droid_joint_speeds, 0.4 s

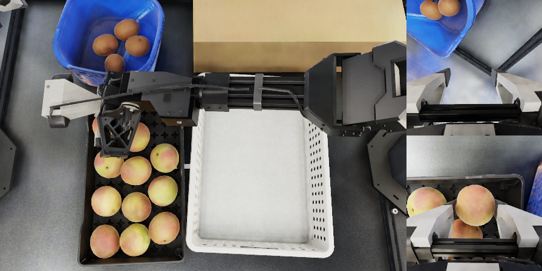R joints -7 47 -33 -1 53 -8, 80 173 52, 5 40 -92, 100 0 6, 50. L joints 61 -33 47 1 46 124, 246 324 182, 43 -25 -87, -34 85 -41, 61. Camera -127 -1 691, 28 -3 -96, -1 -100 2

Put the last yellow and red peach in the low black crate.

[0.00, 0.03, 0.05, 0.00, -0.08, 0.00, 0.29, 0.00, 0.00, 0.00, 0.00, 0.00, 0.00, 0.01]
